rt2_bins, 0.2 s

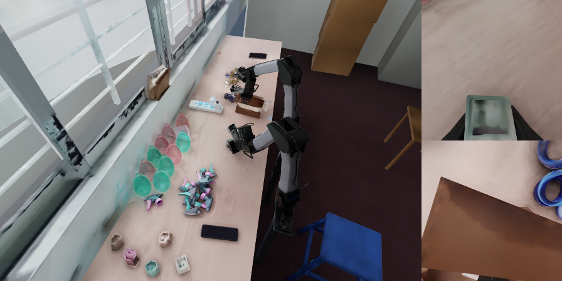R 299 -434 63, 11 -3 -99, -15 -99 1, 3. L 312 -80 34, 57 -50 -65, -67 -74 -1, 39. Camera 195 756 949, 19 -66 -73, -96 -27 0

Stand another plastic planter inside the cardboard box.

0 128 128 128 128 128 128 255 128 128 128 128 128 128 192
